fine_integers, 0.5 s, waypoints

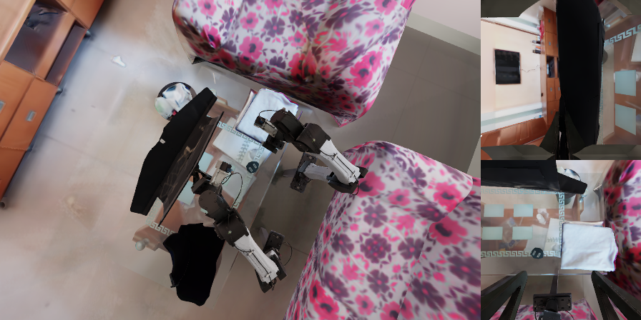R 272 -278 318, 46 -2 -89, -3 -100 0, 92. L 461 -24 399, 79 -42 -44, -48 1 -87, 9. Camera 307 -74 1174, 3 -7 -100, -91 -41 0
27207,-27824,31822,30401,-445,7476,9220,46096,-2402,39866,-14213,18711,-13283,892

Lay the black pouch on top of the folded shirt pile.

25823,-25178,25676,30449,679,8174,9220,46196,-2383,39671,-14273,18710,-13285,8
